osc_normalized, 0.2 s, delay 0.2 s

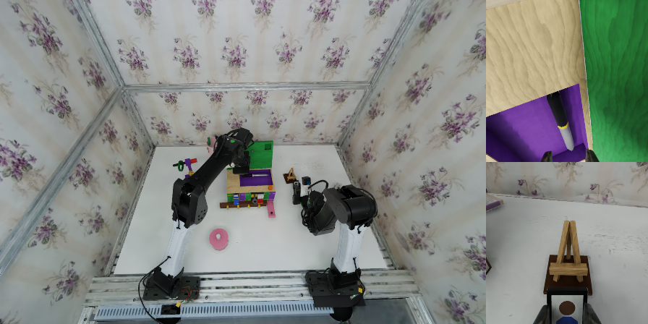R 416 -234 53, 96 15 -25, 16 -99 1, 29. L 450 20 149, 27 -25 -93, 95 -10 31, 26. Camera -118 48 884, 64 -2 -77, -2 -100 0

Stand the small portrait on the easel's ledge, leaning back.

[0.075, 0.010, 0.005, 0.014, -0.027, -0.003, 1.00, 0.000, 0.002, 0.000, -0.004, -0.001, 0.000, 0.45]
